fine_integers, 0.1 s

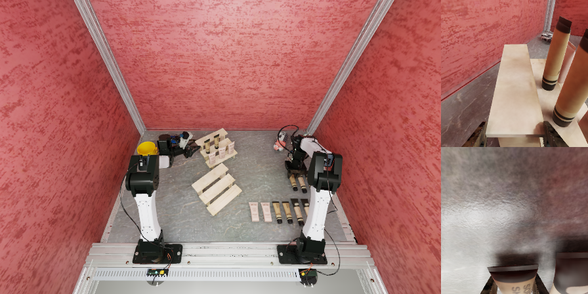R 379 -360 15, -26 2 -97, -6 -100 0, 32. L 525 179 118, 54 -81 -20, -83 -55 -1, 51. Camera -120 50 894, 63 -1 -78, 0 -100 1
37937,-36042,1547,-31011,986,4037,3179,52528,17949,11810,18171,-9794,14813,5129

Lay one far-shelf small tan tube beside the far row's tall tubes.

38022,-36040,1883,-31025,985,3904,4679,52545,17934,11828,18165,-9782,14796,4328
